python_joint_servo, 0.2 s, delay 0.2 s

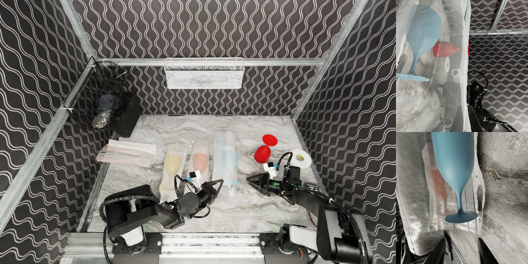R joints -7 72 20 -3 -59 33, 243 -191 84, 39 81 -43, -12 -42 -90, 41. L joints -67 95 20 73 -19 -88, 207 -40 158, 67 -74 -5, 1 -6 100, 3. Camera -120 56 908, 63 0 -78, 0 -100 0
right.servo_j([-0.122, 1.264, 0.348, -0.060, -1.029, 0.583])
right.gripper.move(0.041)
left.servo_j([-1.175, 1.653, 0.351, 1.267, -0.326, -1.544])
left.gripper.move(0.003)

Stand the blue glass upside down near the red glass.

right.servo_j([-0.113, 1.259, 0.361, -0.010, -1.046, 0.609])
right.gripper.move(0.042)
left.servo_j([-1.174, 1.637, 0.335, 1.274, -0.315, -1.553])
left.gripper.move(0.000)
